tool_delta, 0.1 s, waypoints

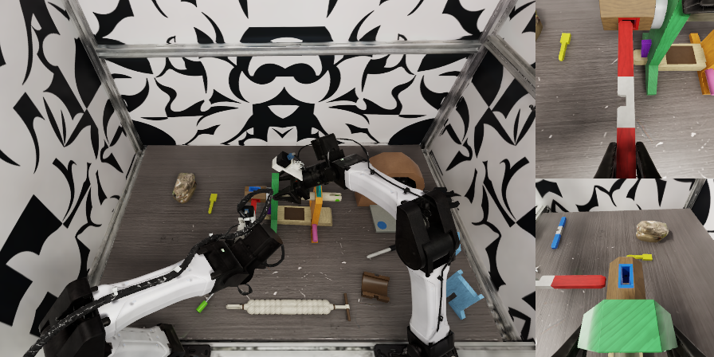R 26 710 544, -86 50 5, 5 -1 100, 64. L -51 738 374, 4 74 67, 100 0 -6, 15. Camera 882, 0 78 63, 100 0 0

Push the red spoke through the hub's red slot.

R500500499501501501486 L499503504500497500485
